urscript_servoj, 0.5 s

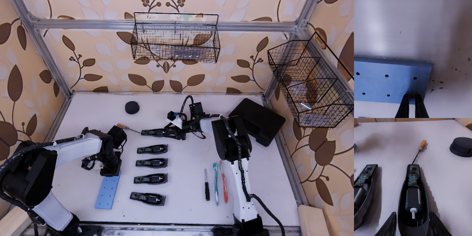R joints 17 137 90 -6 -58 -48, 455 -14 30, 5 91 -42, 100 -7 -1, 41. L joints -25 95 54 -50 0 -117, 241 196 24, -1 1 -100, 100 3 -1, 5. Camera -146 -72 862, 64 1 -77, 1 -100 0
servoj([0.2906, 2.3970, 1.5692, -0.1019, -1.0040, -0.8395]) # right
rq_move(143) # right
servoj([-0.4313, 1.6614, 0.9393, -0.8697, -0.0040, -2.0355]) # left
rq_move(241) # left

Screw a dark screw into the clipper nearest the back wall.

rq_move(157) # right
servoj([-0.4327, 1.8320, 1.3624, -1.0542, 0.0520, -2.0110]) # left
rq_move(255) # left
